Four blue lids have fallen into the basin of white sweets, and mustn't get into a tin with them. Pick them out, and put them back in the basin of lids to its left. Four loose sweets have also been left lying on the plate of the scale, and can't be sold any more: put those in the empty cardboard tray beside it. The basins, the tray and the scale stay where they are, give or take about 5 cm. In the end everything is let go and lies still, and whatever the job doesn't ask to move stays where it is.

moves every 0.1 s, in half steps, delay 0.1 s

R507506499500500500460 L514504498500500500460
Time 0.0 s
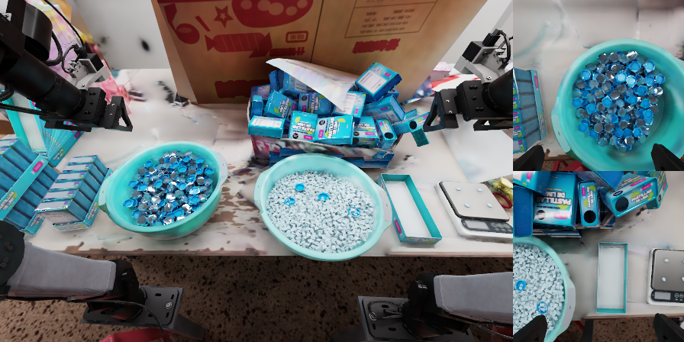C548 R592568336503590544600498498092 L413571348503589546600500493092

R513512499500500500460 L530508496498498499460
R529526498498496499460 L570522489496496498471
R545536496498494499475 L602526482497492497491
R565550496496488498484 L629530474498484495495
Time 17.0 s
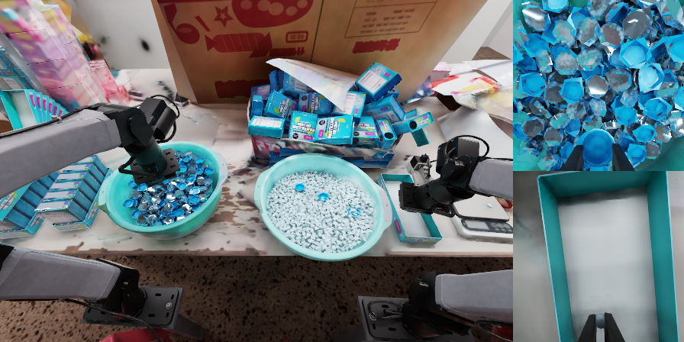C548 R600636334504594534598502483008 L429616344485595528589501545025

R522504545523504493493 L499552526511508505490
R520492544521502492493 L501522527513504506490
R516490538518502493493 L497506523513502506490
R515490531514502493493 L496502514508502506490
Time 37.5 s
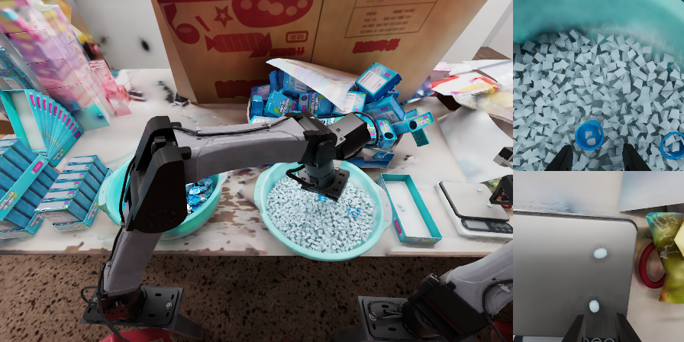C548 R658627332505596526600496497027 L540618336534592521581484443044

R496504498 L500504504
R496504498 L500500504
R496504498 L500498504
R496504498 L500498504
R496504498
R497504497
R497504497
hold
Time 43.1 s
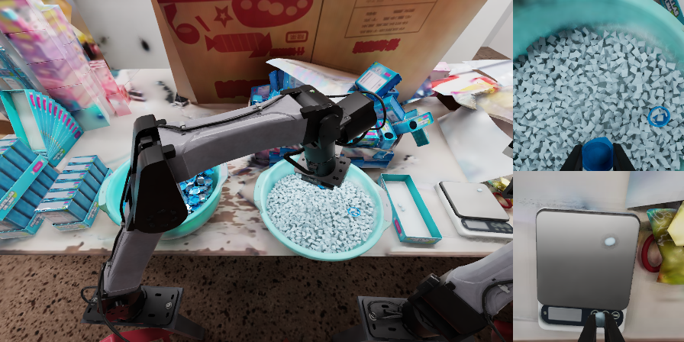C548 R656619330499597523600501497009 L536607334529594520582487445026

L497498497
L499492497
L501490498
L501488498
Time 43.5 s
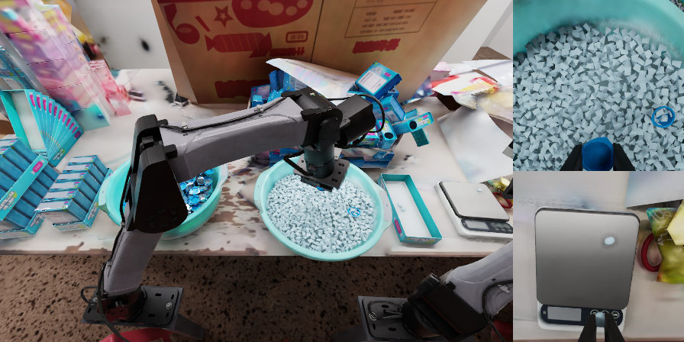C548 R656619330500597522600501497009 L535608334528594520582487445026

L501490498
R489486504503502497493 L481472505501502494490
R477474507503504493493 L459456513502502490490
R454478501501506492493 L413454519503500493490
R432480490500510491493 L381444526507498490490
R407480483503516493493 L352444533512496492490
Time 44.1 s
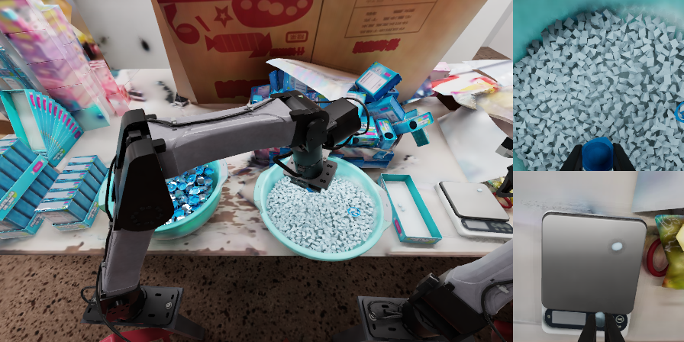C548 R652619331501598522600499499009 L526610335525595519584489447026

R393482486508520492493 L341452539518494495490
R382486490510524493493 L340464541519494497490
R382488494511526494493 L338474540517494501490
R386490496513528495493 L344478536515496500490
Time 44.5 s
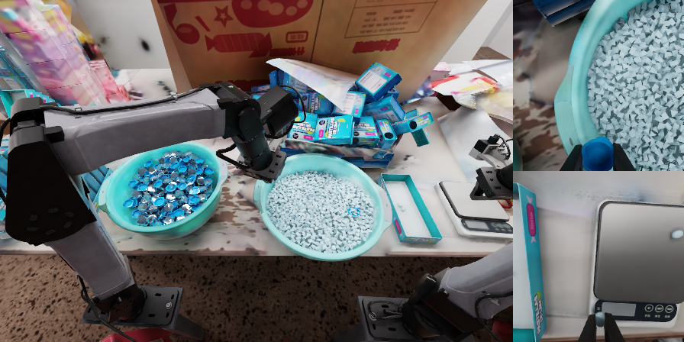C548 R632618329503598522600498496009 L498606340523594524588491453026

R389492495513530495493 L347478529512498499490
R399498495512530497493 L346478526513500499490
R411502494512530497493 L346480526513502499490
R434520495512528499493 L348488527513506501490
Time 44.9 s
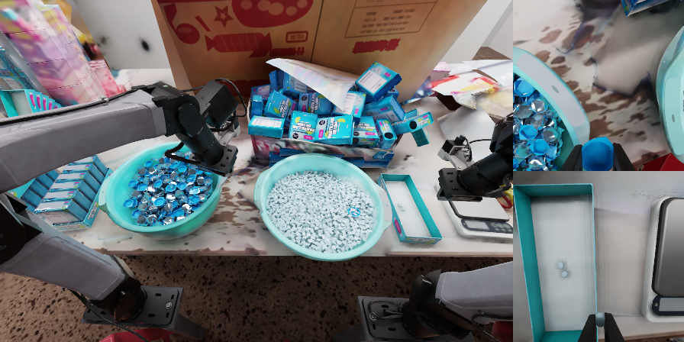C548 R612619329505597525600497491009 L470606346518594530592495461026

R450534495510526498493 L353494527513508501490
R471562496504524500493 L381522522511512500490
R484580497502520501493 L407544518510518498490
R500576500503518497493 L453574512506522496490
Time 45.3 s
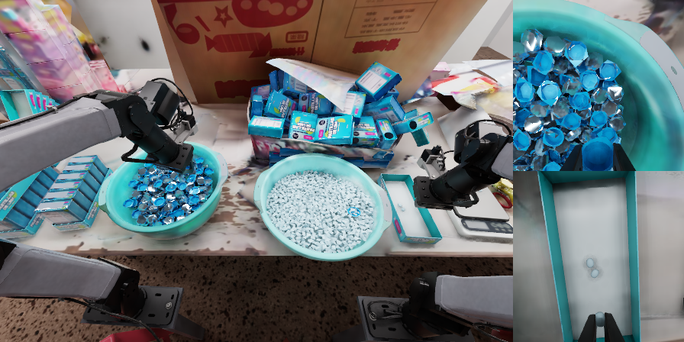C548 R602626328506597524599498485009 L444609350513594533595498467026

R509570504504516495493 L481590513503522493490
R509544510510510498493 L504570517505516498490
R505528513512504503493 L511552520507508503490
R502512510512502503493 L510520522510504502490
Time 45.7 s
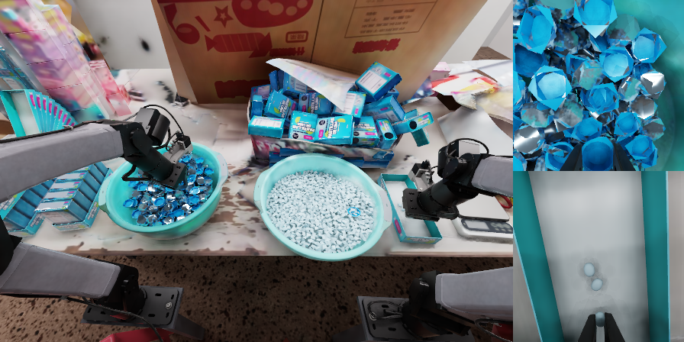C548 R601636327507597523598497482009 L438624349514595529593497463026

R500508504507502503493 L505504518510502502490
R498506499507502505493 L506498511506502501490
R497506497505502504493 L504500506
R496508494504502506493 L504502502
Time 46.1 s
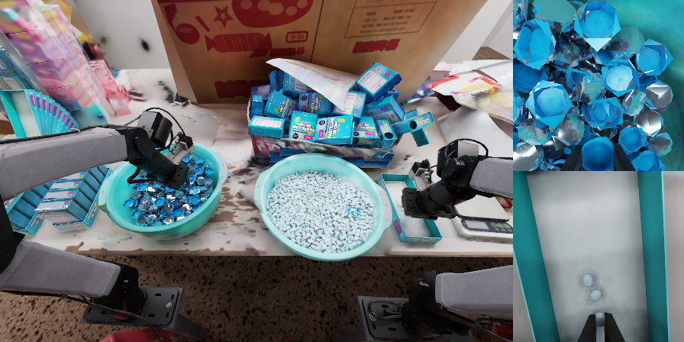C548 R602637329508596526598497482009 L438625352514593533593499462026

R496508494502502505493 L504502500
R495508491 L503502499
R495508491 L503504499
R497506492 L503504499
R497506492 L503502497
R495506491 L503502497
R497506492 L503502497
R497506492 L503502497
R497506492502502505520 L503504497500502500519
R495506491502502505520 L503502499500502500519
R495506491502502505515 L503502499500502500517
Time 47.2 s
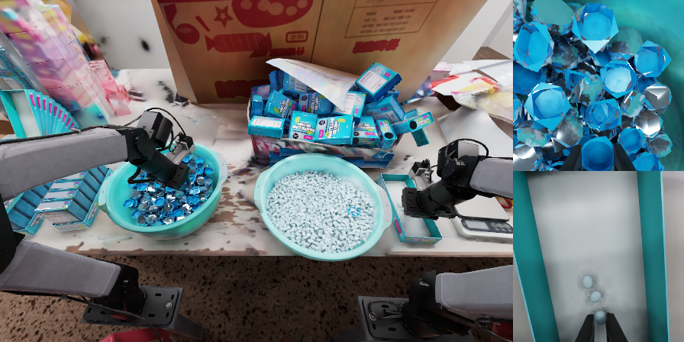C548 R602637329507596526598497482020 L439625352514593533593499462035

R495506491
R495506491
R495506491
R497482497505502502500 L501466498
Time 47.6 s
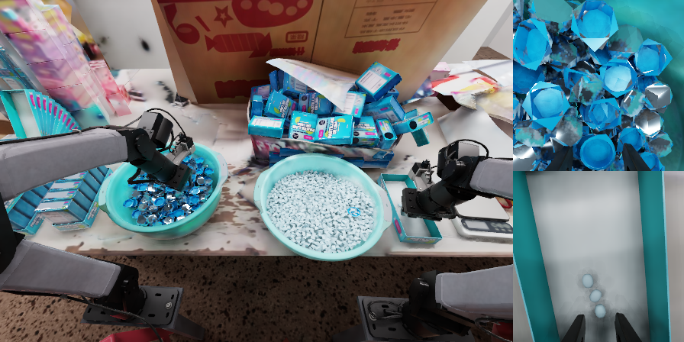C548 R602638329507596526598498481027 L439625352514593533593499462044

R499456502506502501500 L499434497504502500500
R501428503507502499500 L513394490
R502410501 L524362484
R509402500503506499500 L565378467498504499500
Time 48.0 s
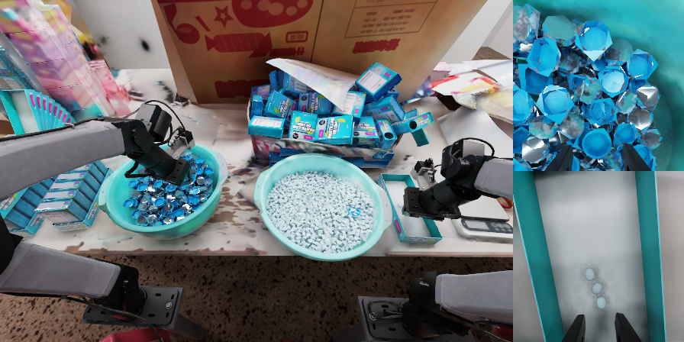C548 R602633329506596528598499481027 L440618353515593534592500461044

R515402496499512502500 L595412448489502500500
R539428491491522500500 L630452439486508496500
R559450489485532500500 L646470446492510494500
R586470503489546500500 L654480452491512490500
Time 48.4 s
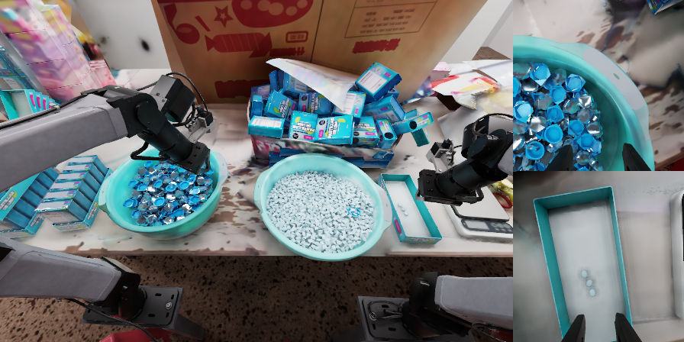C548 R606620331509595530597498477027 L460603348521592534587498451044

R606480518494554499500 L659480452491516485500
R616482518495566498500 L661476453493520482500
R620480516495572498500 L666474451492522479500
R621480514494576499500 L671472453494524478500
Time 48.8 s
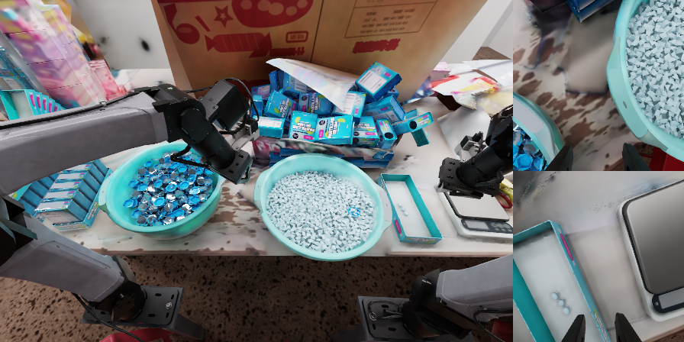C548 R621618335513596525589500454027 L487603339529592527579493439044

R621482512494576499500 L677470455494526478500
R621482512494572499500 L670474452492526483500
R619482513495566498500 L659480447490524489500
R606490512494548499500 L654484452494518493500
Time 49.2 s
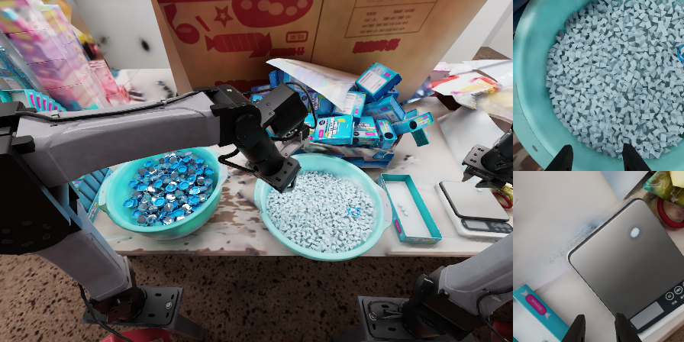C548 R640616340520596519568501427027 L515601331539590519567487427044

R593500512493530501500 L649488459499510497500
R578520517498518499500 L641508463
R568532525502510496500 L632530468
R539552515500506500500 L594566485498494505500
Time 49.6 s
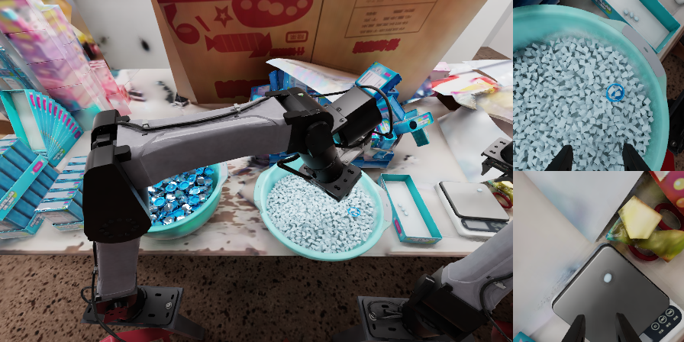C548 R654618344522596516557501418027 L543600323546587515558483420044

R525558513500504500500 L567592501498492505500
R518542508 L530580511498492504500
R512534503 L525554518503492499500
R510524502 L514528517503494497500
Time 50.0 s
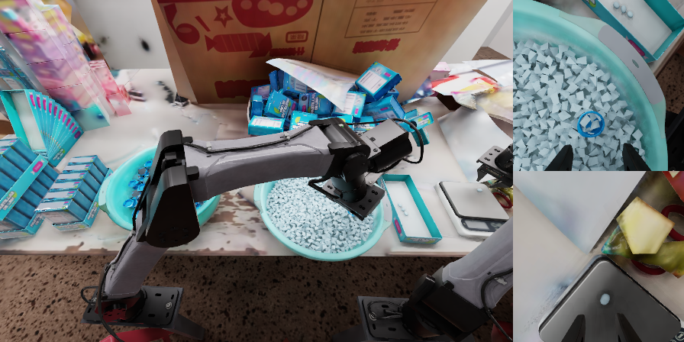C548 R657625345521596515556501417027 L553612321543589514559484421044

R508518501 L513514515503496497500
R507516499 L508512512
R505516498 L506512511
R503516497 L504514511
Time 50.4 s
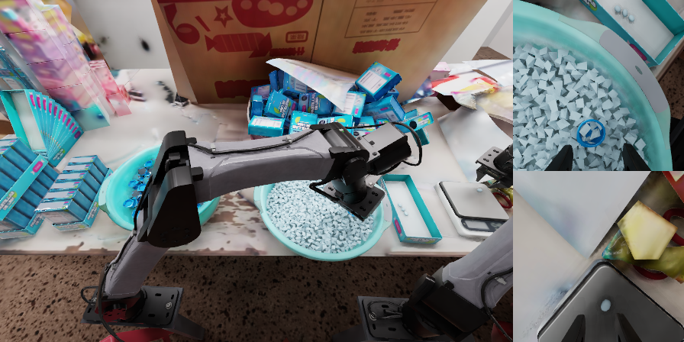C548 R658626346522596516556501417027 L555613321544589515560484421044

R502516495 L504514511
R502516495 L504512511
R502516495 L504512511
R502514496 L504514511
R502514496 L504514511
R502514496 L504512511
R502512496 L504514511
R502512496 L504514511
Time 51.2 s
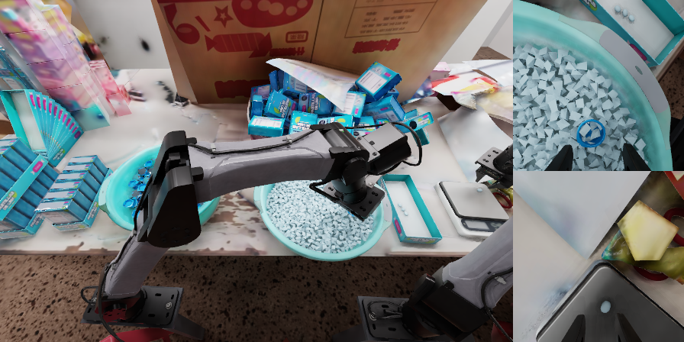C548 R658627346522596516556501417027 L555613321544589515560484421044

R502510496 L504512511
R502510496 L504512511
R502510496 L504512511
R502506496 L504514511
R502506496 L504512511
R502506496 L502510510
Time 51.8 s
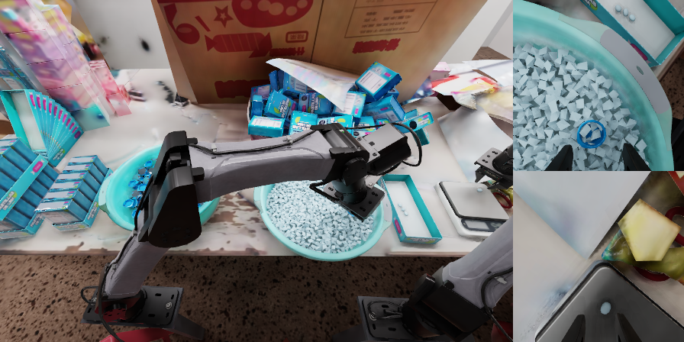C548 R658627346522596516556501417027 L555614322544589515560484421044

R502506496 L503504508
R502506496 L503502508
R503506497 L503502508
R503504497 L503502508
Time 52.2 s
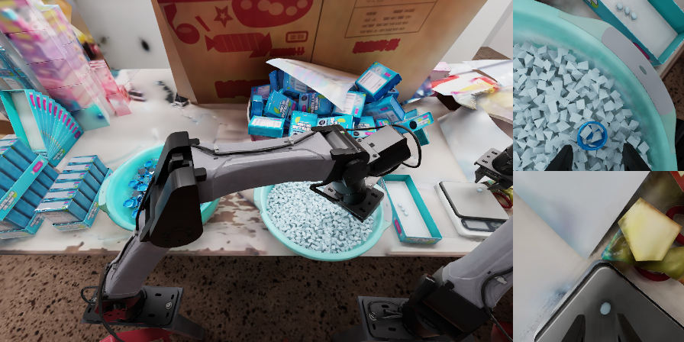C548 R658628346522596516556501417027 L555615322543589515560484422044

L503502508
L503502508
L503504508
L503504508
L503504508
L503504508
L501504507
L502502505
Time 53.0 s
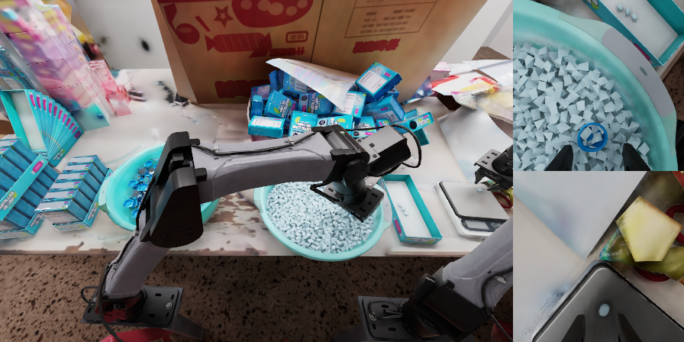C548 R658628346521597515556501417027 L555615322543589515560484422044

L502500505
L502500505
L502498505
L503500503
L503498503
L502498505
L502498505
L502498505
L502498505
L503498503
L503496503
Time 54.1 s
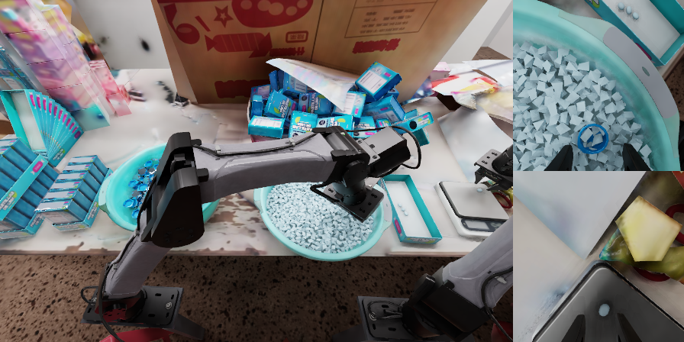C548 R658628346521597515556501417027 L555615322543589516560484422044

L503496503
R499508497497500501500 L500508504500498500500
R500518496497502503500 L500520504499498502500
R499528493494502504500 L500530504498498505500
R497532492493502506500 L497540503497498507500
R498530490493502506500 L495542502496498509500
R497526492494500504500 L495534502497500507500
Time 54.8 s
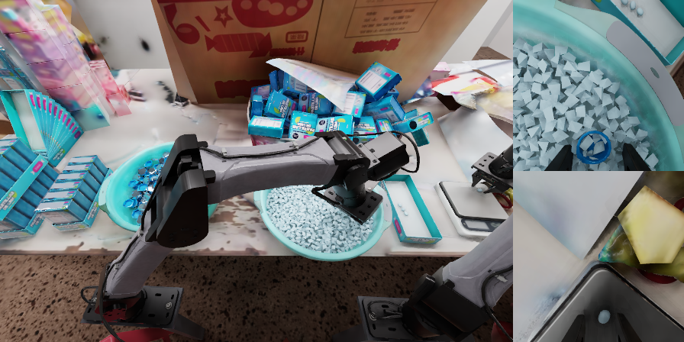C548 R658632345519597513555500417027 L555619322541590515561485422044

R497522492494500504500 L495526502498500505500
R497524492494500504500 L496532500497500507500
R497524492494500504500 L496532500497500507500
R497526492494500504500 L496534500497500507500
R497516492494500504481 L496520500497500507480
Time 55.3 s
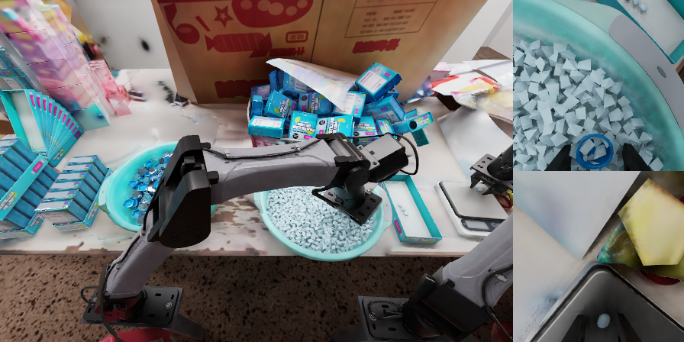C548 R658633345518597512555500417027 L555620322541590515561485422044

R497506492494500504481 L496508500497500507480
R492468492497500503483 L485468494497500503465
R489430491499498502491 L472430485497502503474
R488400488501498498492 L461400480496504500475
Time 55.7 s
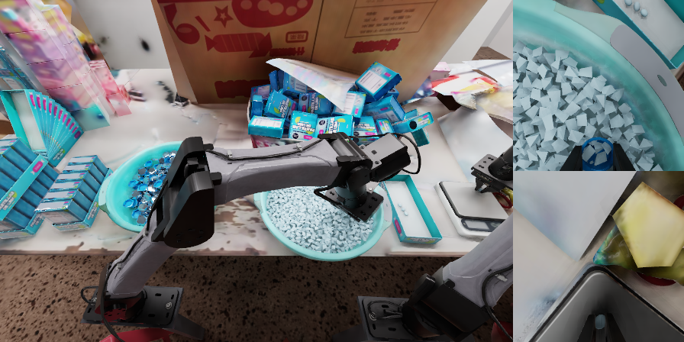C548 R659632345519597512555500416009 L556620323540590516562486422026

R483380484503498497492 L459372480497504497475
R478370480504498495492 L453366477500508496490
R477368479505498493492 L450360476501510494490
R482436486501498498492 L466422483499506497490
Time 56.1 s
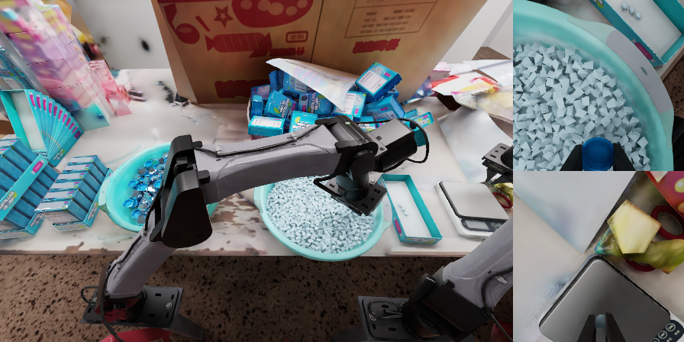C548 R658620344520597513555500416009 L554610322539590516562487422026

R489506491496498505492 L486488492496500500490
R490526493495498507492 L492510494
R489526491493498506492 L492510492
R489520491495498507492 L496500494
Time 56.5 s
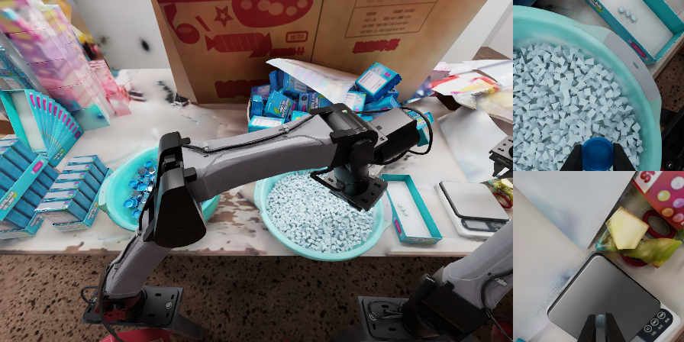C548 R658617344521597514555500416009 L552606322540590516561487422026

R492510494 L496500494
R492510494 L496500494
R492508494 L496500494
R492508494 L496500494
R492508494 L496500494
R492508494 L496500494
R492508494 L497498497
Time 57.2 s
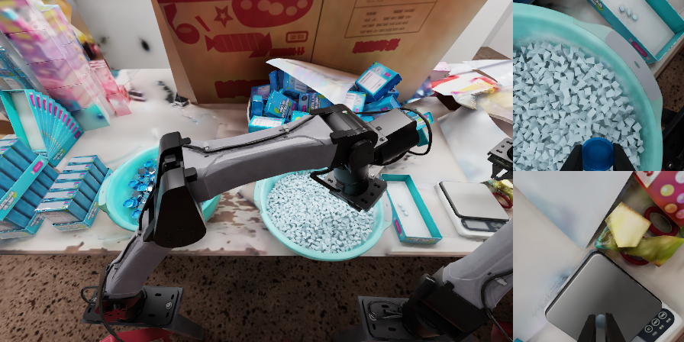C548 R658618344520597513555500416009 L552607321539591516562487422026

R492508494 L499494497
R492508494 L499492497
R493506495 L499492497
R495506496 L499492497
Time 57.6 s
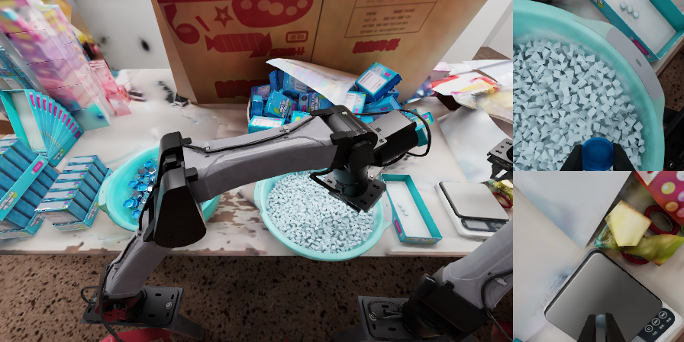C548 R657618344520597513555500416009 L551608321539591515562487422026

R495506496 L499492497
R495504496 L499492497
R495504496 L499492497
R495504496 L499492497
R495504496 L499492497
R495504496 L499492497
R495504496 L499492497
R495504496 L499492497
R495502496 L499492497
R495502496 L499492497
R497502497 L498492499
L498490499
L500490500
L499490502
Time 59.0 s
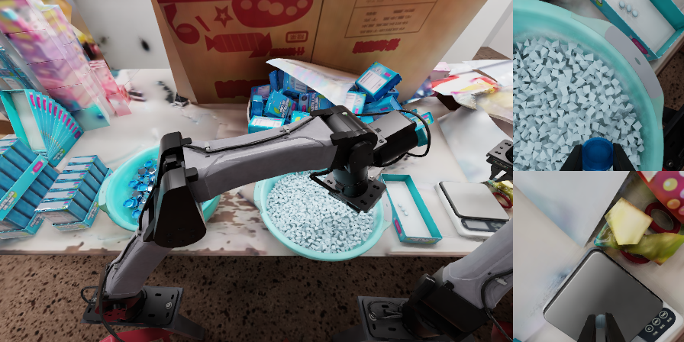C548 R657619343519597512555500416009 L552608321539591515562486422026

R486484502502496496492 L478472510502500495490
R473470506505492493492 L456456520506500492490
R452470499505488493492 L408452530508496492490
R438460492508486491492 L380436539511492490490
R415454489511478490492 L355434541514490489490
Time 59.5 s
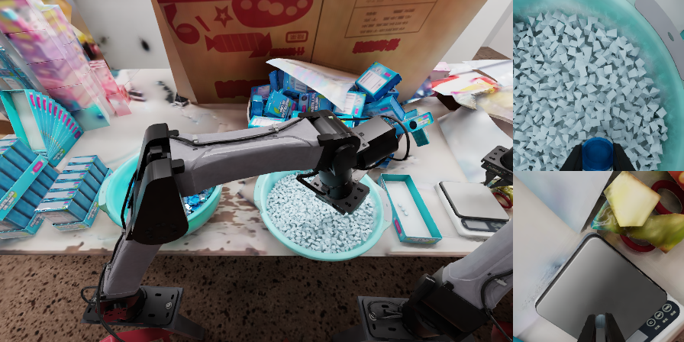C548 R652622340515598509556499417009 L541611322534593514564488424026

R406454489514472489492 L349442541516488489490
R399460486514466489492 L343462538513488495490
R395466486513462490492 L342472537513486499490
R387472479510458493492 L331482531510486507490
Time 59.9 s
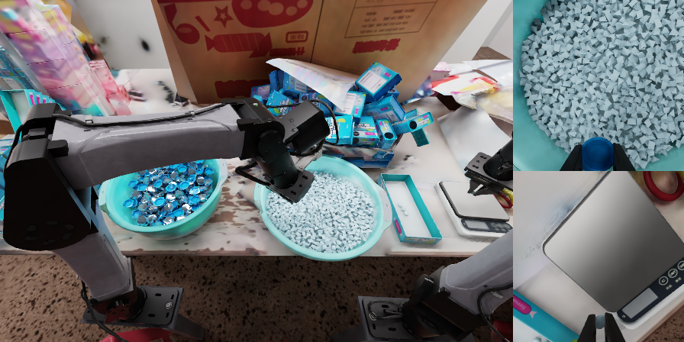C548 R636621333514599510566498425009 L514606327533592519571489431026

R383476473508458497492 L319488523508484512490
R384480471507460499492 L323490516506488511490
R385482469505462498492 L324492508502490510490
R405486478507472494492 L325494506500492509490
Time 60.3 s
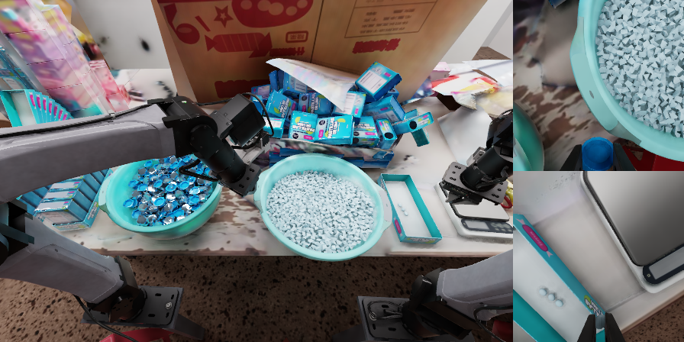C548 R617620327511599512579498439009 L486605332528593525580492440026

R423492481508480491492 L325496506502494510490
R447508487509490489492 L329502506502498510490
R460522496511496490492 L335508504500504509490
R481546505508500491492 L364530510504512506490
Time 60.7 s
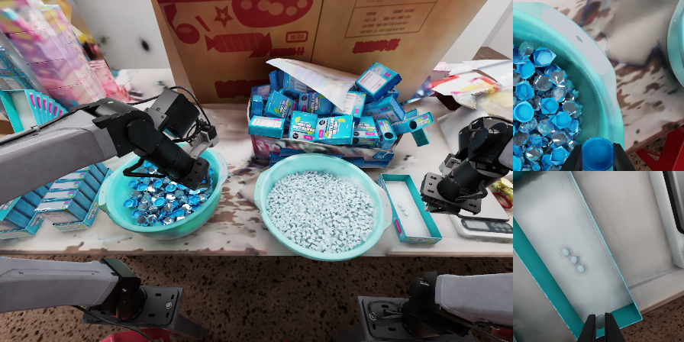C548 R603623322509599513587498451009 L457605337522592531587495451026

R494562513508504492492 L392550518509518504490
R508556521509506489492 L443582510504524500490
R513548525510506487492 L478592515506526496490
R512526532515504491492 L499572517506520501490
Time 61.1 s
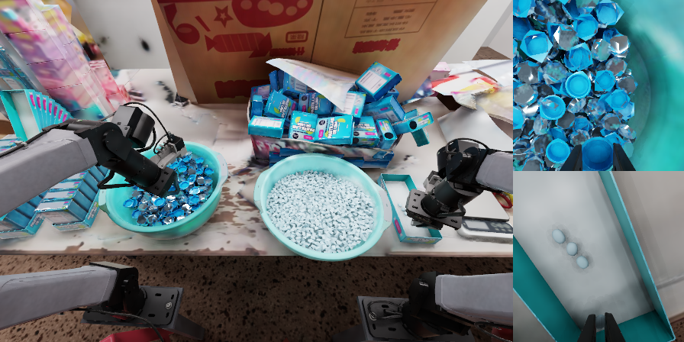C548 R600635319508599509587497452009 L437616338520594529588496453026

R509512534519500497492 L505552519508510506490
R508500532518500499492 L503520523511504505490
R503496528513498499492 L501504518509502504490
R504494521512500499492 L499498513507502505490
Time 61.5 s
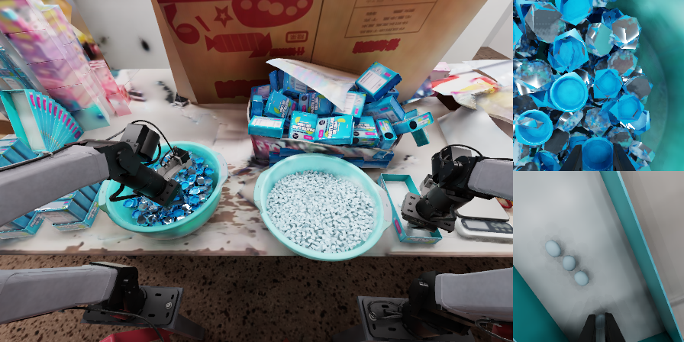C548 R600638320509599512587498451009 L438625339521593529586497449026

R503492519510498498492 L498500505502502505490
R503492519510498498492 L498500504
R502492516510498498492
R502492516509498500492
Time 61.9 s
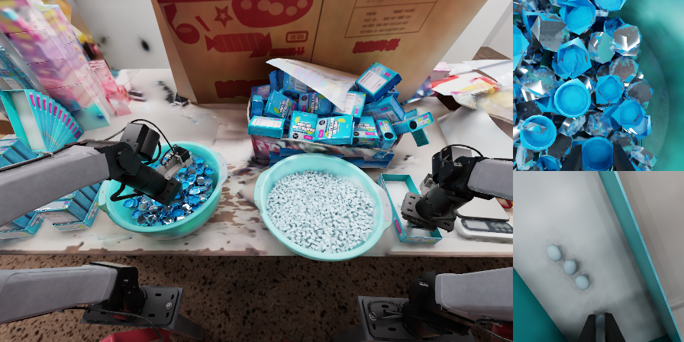C548 R601639321509599513587498451009 L438625340521593530586497449026

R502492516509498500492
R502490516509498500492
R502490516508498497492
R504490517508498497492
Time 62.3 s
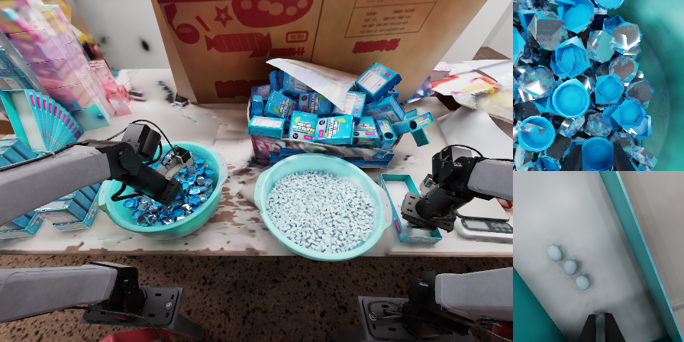C548 R600639321509599513587498451009 L438625340520593530586498448026

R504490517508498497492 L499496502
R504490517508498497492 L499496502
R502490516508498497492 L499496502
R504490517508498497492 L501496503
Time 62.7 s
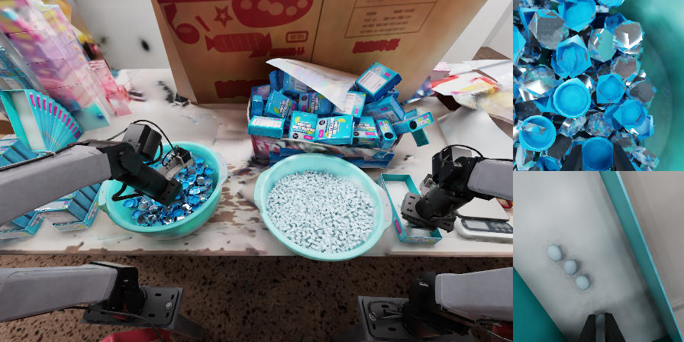C548 R600639321509599513587498451009 L437626340519594530586499448026

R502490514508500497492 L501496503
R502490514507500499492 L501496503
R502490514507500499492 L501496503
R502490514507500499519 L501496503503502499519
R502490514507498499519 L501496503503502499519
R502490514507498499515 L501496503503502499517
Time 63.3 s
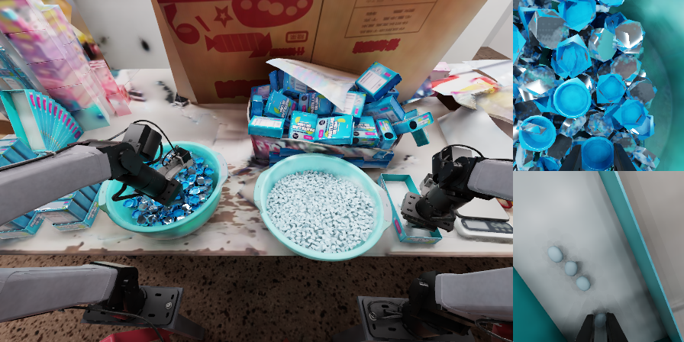C548 R601639321509599513587498451019 L437626340519594530586499448035

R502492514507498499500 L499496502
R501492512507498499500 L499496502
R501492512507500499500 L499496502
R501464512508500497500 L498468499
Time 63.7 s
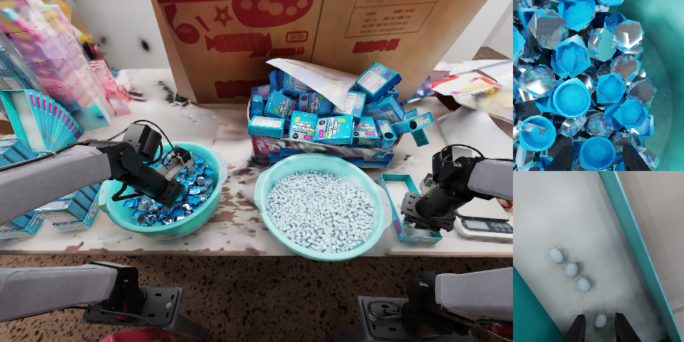C548 R601639321509599514587499451027 L437626340519594530585499448044

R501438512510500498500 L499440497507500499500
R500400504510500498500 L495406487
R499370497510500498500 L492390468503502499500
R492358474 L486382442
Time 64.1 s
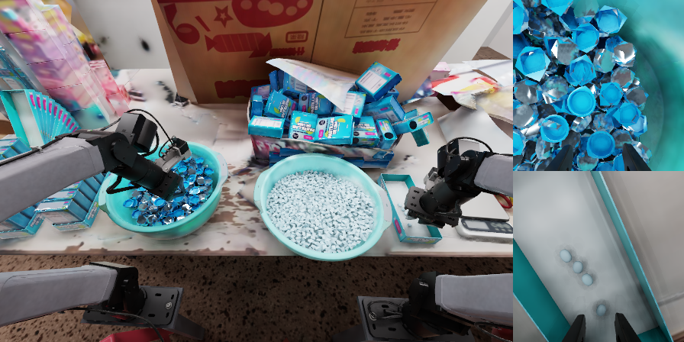C548 R601631323511598518587499451027 L438616342520592535585501448044

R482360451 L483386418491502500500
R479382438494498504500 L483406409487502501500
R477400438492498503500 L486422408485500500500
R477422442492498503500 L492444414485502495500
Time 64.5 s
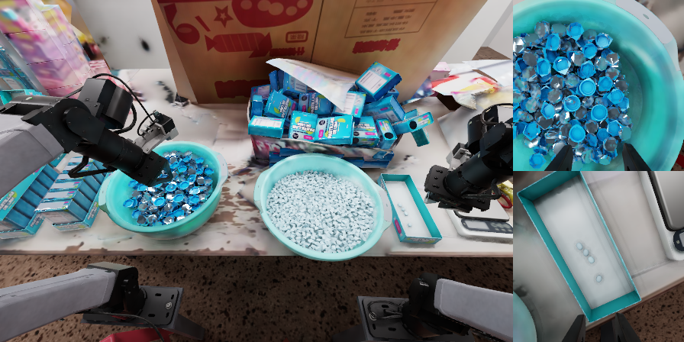C548 R601611321512597522587500451027 L437596337520590539584504446044

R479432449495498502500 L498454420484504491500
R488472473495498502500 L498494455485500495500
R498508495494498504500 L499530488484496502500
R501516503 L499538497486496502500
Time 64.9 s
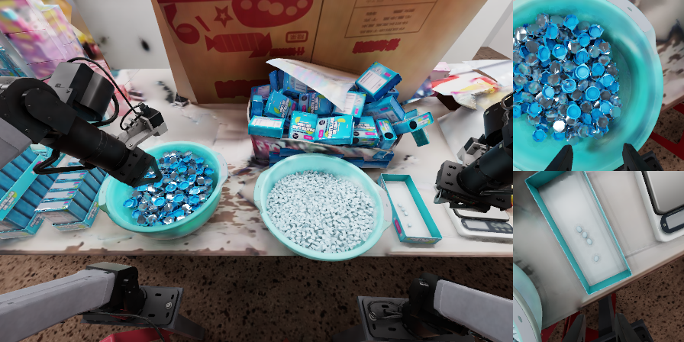C548 R599604316511598519587499451027 L436590330521591536584502446044

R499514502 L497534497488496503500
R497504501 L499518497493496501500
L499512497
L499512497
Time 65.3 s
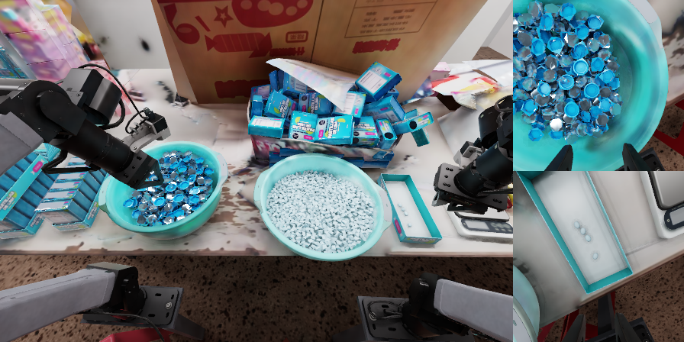C548 R599606315510598515587499451027 L436593330520593532584500446044

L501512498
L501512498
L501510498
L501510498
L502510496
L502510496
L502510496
